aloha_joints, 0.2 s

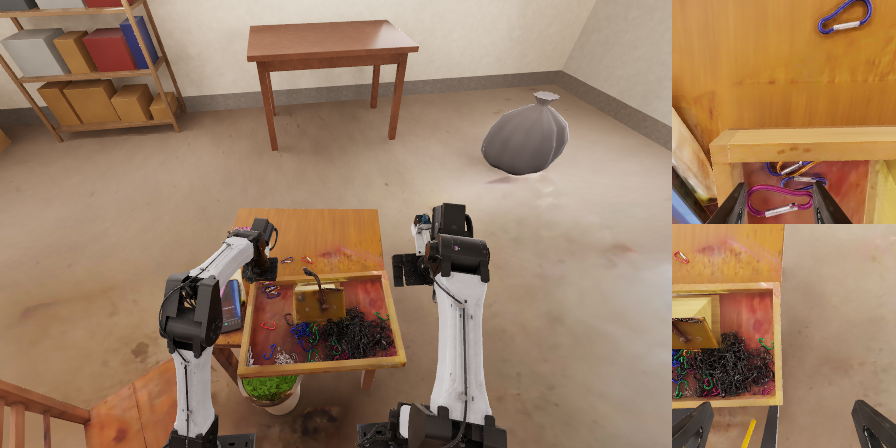R joints -13 76 97 -83 -6 -11, 273 -278 302, 48 0 -88, -2 -100 -1, 95. L joints -14 123 100 -56 -3 -11, 449 131 59, 20 2 -98, -4 -100 -3, 46. Camera -114 -64 876, 70 -4 -72, -7 -100 0
[-0.236, 2.147, 1.749, -0.980, -0.061, -0.193, 0.48, -0.235, 1.322, 1.687, -1.449, -0.106, -0.193, 1.00]

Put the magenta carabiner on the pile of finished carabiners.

[-0.269, 2.054, 1.613, -0.846, -0.065, -0.225, 0.45, -0.235, 1.322, 1.687, -1.449, -0.106, -0.193, 1.00]
